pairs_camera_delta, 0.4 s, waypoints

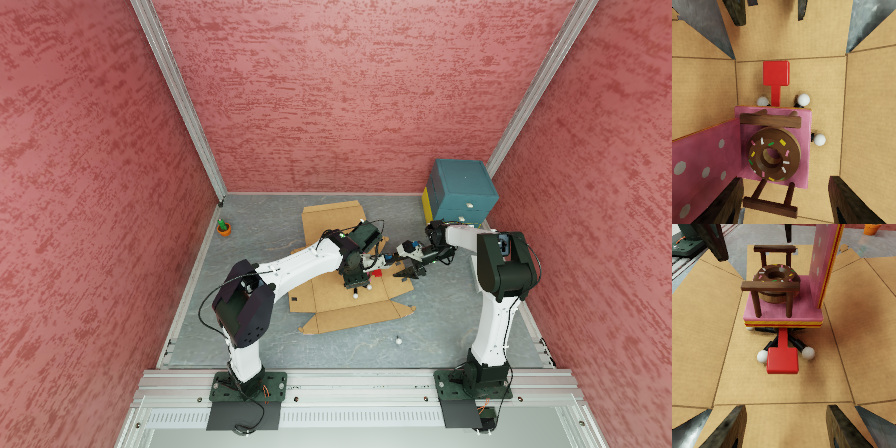R 197 147 912, -89 39 24, -17 -78 61, 52. L 66 151 833, 21 40 89, 18 88 -44, 62. Camera 869, 2 -64 -77

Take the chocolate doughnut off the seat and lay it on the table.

R: position x=-3 y=-2 z=-6 rotation rx=-1.0 ry=-1.7 rz=+1.9 | L: position x=-1 y=+2 z=+5 rotation rx=+0.1 ry=-1.3 rz=+1.0 grip=+1
